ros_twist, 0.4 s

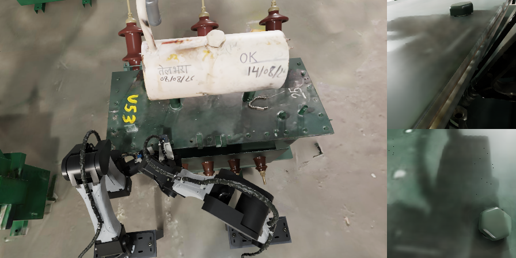R 310 70 -27, 71 8 -70, 7 -100 -4, 15. L 327 103 -70, 46 -86 -22, -89 -45 -9, 9. Camera 58 -22 803, 38 -2 -92, -10 -100 -1

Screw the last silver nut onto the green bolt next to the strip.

right_twist: {linear: {x: -0.012, y: -0.007, z: 0.001}, angular: {x: 0.03, y: 0.03, z: 0.01}}
right_gripper: {position: 0.000}
left_twist: {linear: {x: 0.000, y: 0.000, z: 0.000}, angular: {x: 0.00, y: 0.00, z: 0.00}}
left_gripper: {position: 0.009}
